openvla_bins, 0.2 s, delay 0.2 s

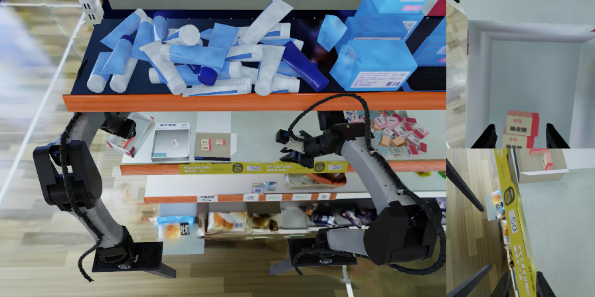R 194 21 814, -61 23 76, 18 -90 41, 27. L -347 -61 931, 5 20 98, 94 32 -11, 48. Camera 824, 1 -49 -87

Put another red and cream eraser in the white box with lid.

128 128 128 128 128 128 75 128 128 128 129 128 128 132
